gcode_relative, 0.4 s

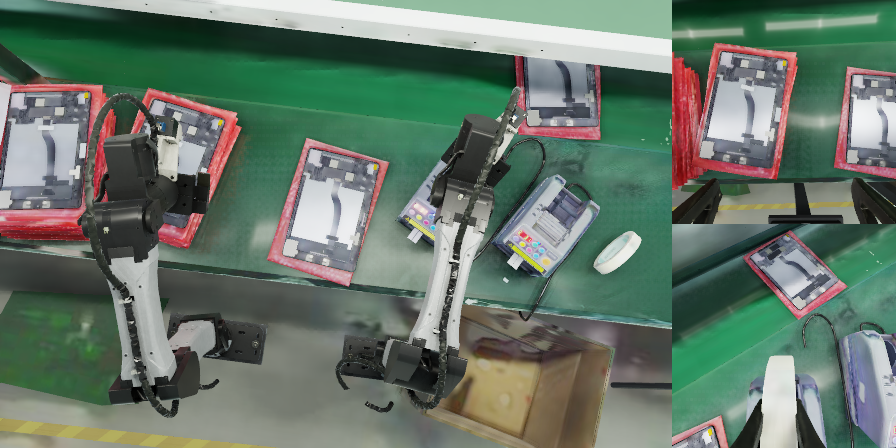R 406 -291 255, 59 -36 -73, -54 -84 -1, 20. L 272 231 306, 47 1 -88, -2 -100 -2, 93. Camera 74 -61 1219, 17 2 -99, 12 -99 0

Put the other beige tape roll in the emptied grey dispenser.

T1 G91 G1 X-7.6 Y-48.1 Z4.2 A-0.1 B0.0 C-0.8 S0.0
